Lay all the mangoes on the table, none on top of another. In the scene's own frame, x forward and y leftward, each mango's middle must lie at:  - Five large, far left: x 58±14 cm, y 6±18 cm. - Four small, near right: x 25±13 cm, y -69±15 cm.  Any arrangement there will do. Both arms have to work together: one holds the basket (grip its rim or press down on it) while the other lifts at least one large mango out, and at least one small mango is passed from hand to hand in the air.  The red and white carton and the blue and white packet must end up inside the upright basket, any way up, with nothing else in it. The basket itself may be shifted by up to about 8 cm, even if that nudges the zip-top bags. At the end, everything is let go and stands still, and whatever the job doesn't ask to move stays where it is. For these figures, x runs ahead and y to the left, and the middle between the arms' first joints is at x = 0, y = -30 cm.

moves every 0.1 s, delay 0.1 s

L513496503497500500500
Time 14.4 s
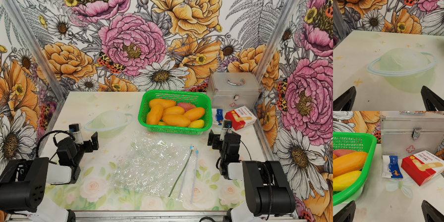C549 R567697387508536593600497493096 L406698384499530595600495503096

L526492505494501500500
L536486509492501499500
L538480512492501499500
L534485510489499498493
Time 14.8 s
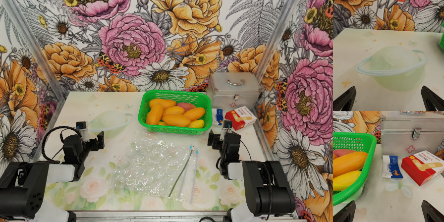C549 R567697387508536593600497493096 L415695385503534594600495499096

L533492507486498498493
L532495505485498498482
L533494505485499498485
L533492506486499499477
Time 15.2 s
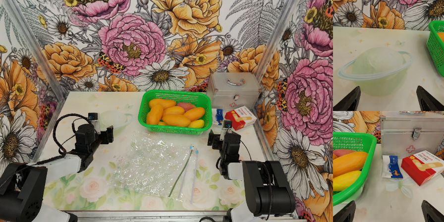C549 R567697387508536593600497493096 L430690389507545589600492496076

L534493506487499500485
L534497507488500502478
L533501506489500504485
L533500507491500507491
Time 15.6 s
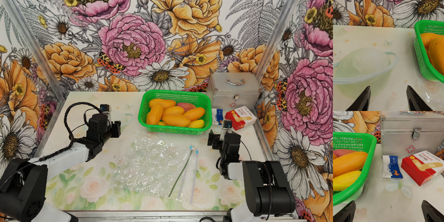C549 R567697387508536593600497493096 L441686392510552585599491493050

L534496509493501508500
L534493510494501508500
L533493510495501509500
L534495509494500508500
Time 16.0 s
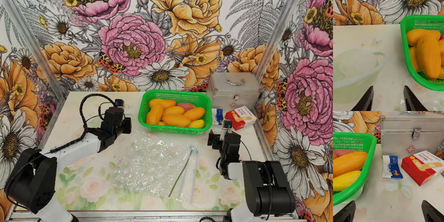C549 R567697387508536593600497493096 L454684396511557581599497489046

L535497507493500508500
L535500505491499507500
L534501503490498506500
L534504501489497504500
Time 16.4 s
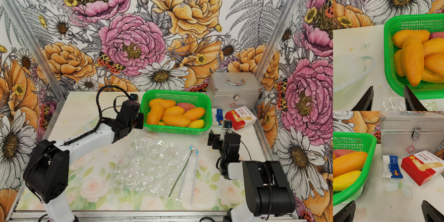C549 R567697387508536593600497493096 L470681399510563577599502485046

L535507499487497503500
L534511497486496503500
L534513496485495502500
L532519495485495502500
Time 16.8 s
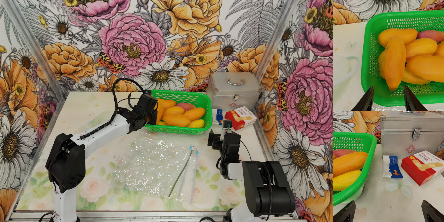C549 R567697387508536593600497493096 L484681401511570571599499485046

L530524496484495502500
L524533498485495503500
L520539499487496503500
L511540498489497503500
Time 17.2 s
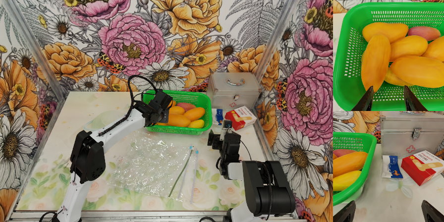C549 R567697387508536593600497493096 L494686404509576564599498489046

L507536499492498502500
L504526500495499501500
L504518502
L504510503
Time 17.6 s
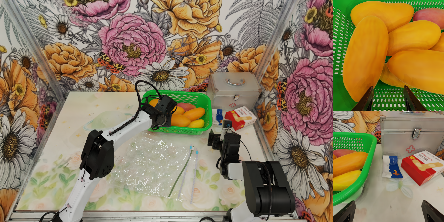C549 R567697387508536593600497493096 L496697403506581558600499490046

L503507503
L500506496
L497505489
L493505481
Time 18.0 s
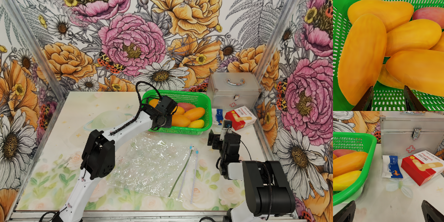C549 R567697387508536593600497493096 L496700404507581558600499490046

L490498473
R502489503492500501500 L489498468
R503478505485499502500 L488501466497499502500
R508471508479499504500 L488501468498499502500
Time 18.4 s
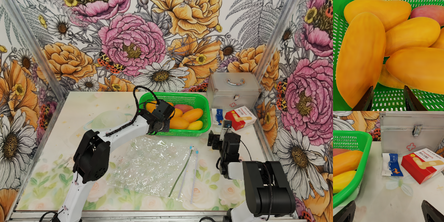C549 R567696388508542590600497493096 L493699397508580559599497490045

R513474505476499504500 L487501467498499502500
R501498502470499505500 L489501475498499503500
R486517500465499505500 L492501483498499503500
R474521501464499505482 L493487492496502505500
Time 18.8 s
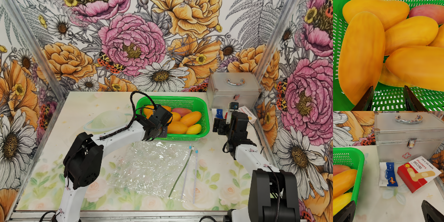C549 R570682395506556583600499493096 L491699391508580559600496491045

R469518501464500504482 L490473494494506507500
R481513494473502502491 L491473494495506507500
R487507490474504501488 L485471500493511507509
R488505489473504501488 L474476504490516510509
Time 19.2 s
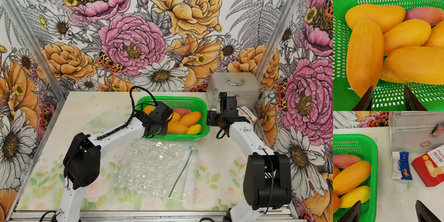C549 R560684398501576565600502496074 L491693390509583555599500485049

R491503493479504500493 L476480504491513508506
R489503493479503500489 L477483507492515509519
R490508488478503500489 L480494503490517511519
R491506493479503499494 L484496504490518511510
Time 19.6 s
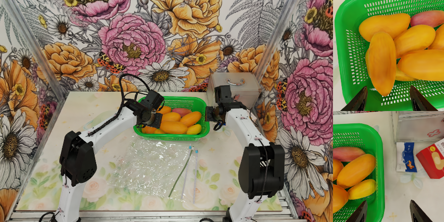C549 R556682399500585552600503494060 L484685395510586551597503476068

R494506492484502499500 L489501500491514509500
R497511490487502499493 L488511500492510508511
R500514492489502499493 L492516499493508506511
R499514497491501499500 L496516502494507505506
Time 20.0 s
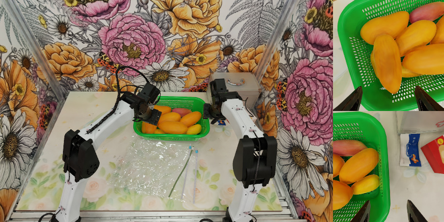C549 R554683399500591541600503493052 L481683397510589545593507465080

R499512500493501499500 L497514504496505503500
R498510500495501499500 L497511505497504503500
R497507501496501499500 L496509505497504502500
R497507502496501499500 L497510506497504502500
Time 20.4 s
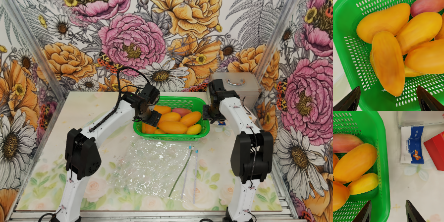C549 R553687399501594535600502493051 L480687398510590542592508461083

R498507503496501499500 L497510506497503502500
R499505501497501499500 L498507503498502502500
R500503499497501499500 L498505501498502502500
R500501498 L499502500
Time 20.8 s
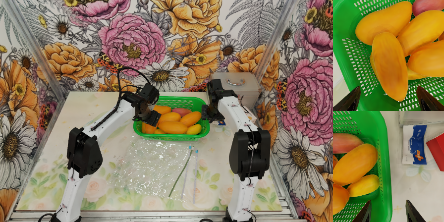C549 R553688401501594534600502492051 L479689399510591541591508459083

L499502500
R500502499 L499502499
R500502499 L498504499
R500502499 L498504499
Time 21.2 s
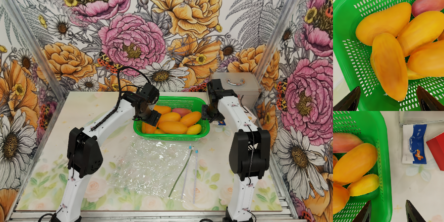C549 R553688400501594533600502492051 L479689399510591541590509458083

R500501498 L498503499
hold
hold
hold
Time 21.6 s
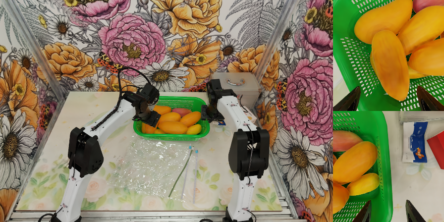C549 R552689400502595532600501492051 L479690399509592539590509457083

hold
hold
R499510506497496500500 L501504503500493495500
R498519511493493501500 L502510506499486490500
R498526513492493501500 L503522511499484489500
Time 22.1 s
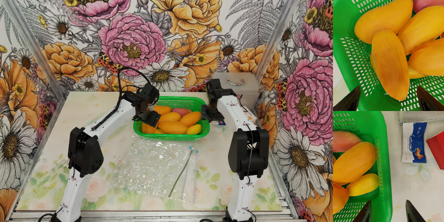C549 R552689401502595531600500492051 L479690399510591539591508459083

R497528508492493501500 L504534515498485490500
R498522501495495501500 L506537516499490493500
R499514501498496502500 L507538516499494496500
R499507502500497502500 L506532511499496498500
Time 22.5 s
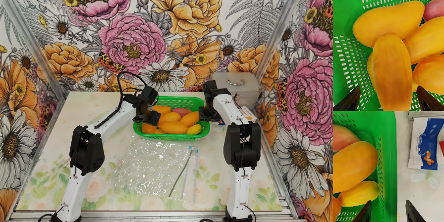C549 R551698404501597524600499497051 L480699404512591539596500470083

R499506501500498502500 L506524510500497498500
R500506500499498502460 L507516508501498498487
R500506500499498502460 L508512508502498498487
R500506499499498502468 L507509506502498498492
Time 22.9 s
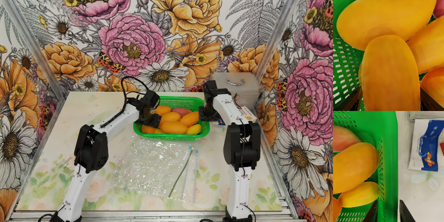C549 R551698405501597525600499497025 L481705406512592538596500471074

R499506499499498502483 L505505505
R500506500499498501483 L504502504501498499460
R500506499499499501483 L504501502501498499460
R500506499 L503499501501498499460
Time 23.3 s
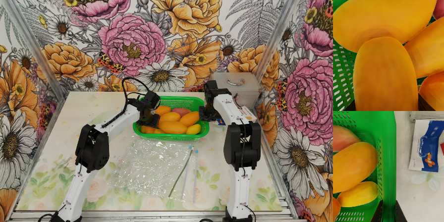C549 R551698405500597525600500498017 L482706407513591539596499471059

R500506499 L502497499501498499460
R500505499 L501491499501499500460
R500505498 L500486499
R500505498 L499471499504501500490
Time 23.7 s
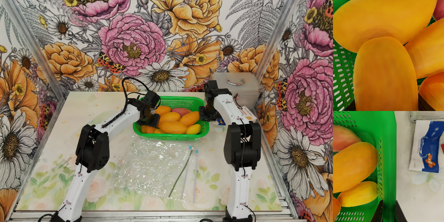C549 R551698405499597525600501499017 L482706407513591538596498472059

R500505498 L498458500507502500490
R500505498 L497461499507502501490
R500505498 L497447502512504501490
R500505498 L496435506516505501490
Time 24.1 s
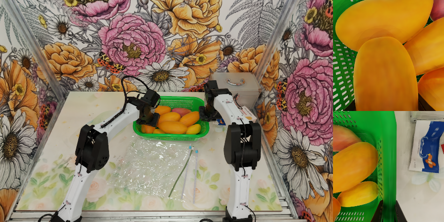C549 R551698405499597525600501499017 L481702406512591539596500471059

R500505498 L495430508518506501490
R500505498 L490429507517505500490
R500505498 L485432505516504498490
R500505498 L484442503513503498490
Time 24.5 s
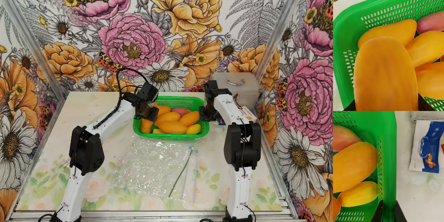C549 R551698405499597525600501499017 L480689407514586548594503466059

R500505498 L474449499507500495490
R500505498 L468458495501497492490
R500505498 L462468488493495489490
R500505498 L460475482488493487490
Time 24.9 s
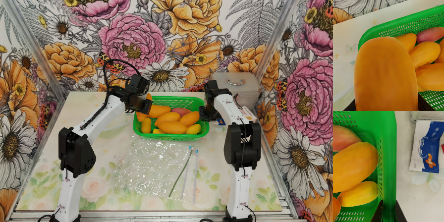C549 R551698405499597525600501499017 L472677409517583553595501467059

R500505498 L460484479486493487490
R500505498 L462488478486492487490
R500505498 L465494479489493490490
R500505498 L466502480490494493490
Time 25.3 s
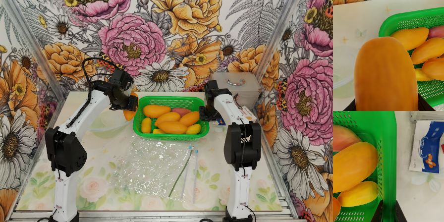C549 R551698405499597525600501499017 L458675407521588543597488478059

R500505498 L469511484493496497490
R500505498 L470515488496497499490
R500505498499500499534 L472517493499498501490
R500505498499500499534 L474515498503499502490
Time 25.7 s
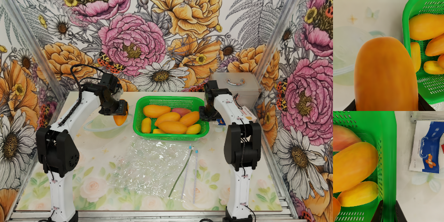C549 R551698405499597525600501499020 L446684402519592534598484487058

R500504498499500499526 L476514503506500504490
R500496501 L476515505508500505490
R500474500504506501500 L476515507509501506490
R501459498507512503500 L475516509509500507490
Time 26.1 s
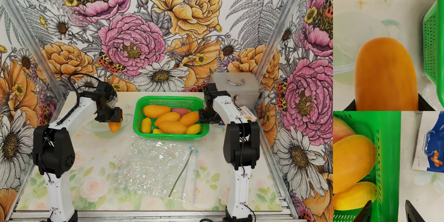C549 R551702404499598522600501499050 L438695401516594531599487489058

R501458498507512503500 L482505509509501505490
R502454500510516504500 L483507510509501505490
R503453503512520505500 L483513509508501505490
R505456504514525507500 L483521506507500505490
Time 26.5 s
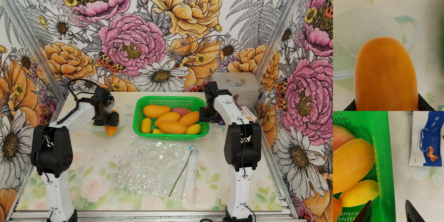C549 R551698403499597524599504489050 L432703402511593534599492489058

R506460506515527507500 L484525506506500505490
R509465506515528508500 L490521507506500504490
R511468507515528508500 L494517507505501503490
R520470509515528508494 L496512506504501502490
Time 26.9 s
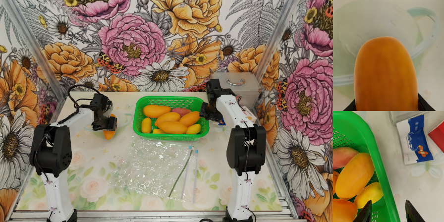C549 R552691405499594534593513465050 L428711403508592538599496489058

R527470511516528508494 L497508503502500502490
R537474512517529507484 L497505501
R542479513517530507487 L497504500
R542486514517530506479 L497504499
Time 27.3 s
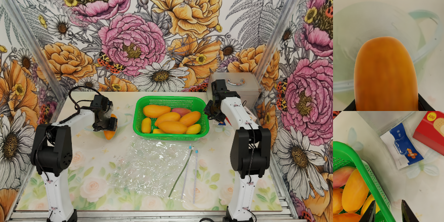C549 R560691407502591541580523444032 L428712404508592539599496489058

R540491516517529505486 L497504499
R536494515517527505481 L498505498
R531493515517525504488 L498504498
R527490515516521503500 L499502499
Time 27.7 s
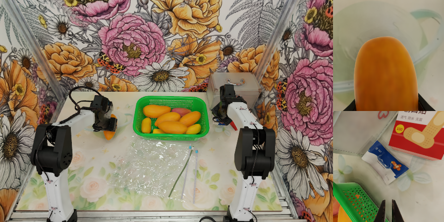C549 R570696409508588546564531430007 L428712403507592539599497489058

R519484513514516501500
R516485512512513501496
R515488510511512501500
R515492507510511502500
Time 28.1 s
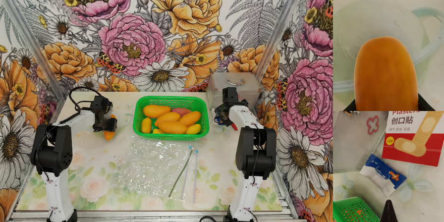C549 R574698412512585552553539424000 L427713403506592539599498489058

R515494506509510501500
R514493506508509501500
R512491507508509500500
R512492507508509500500
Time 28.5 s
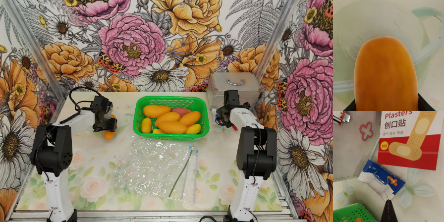C549 R576700412513583554546543423000 L427713403506592539599498489058

R512495505507509500500
R511494504506507500500
R510492504505506499500
R508491504504505499500
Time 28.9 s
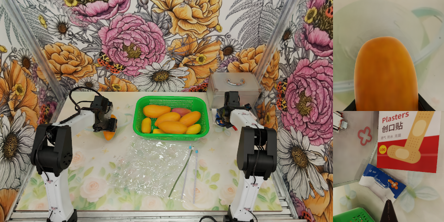C549 R578701413515581557542547422000 L427713403506592539599498489058

R507491503503504499500
R507491502503503499500
R507491503503503498500
R506492502503503498500
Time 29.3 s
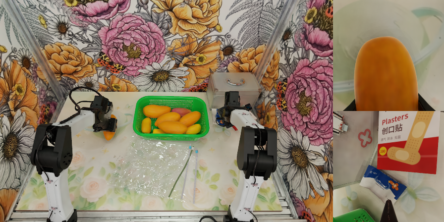C549 R578700413515581557541547422000 L427713403506592539599498489058

R504492502503502499500
R502493502
R501494501
R500495500
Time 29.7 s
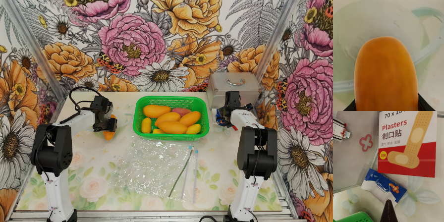C549 R579700414517580558540548422000 L427713403506592539599498489058

R500495500
R500496500
R500496500
R500496500
R499496500
R499497500
hold
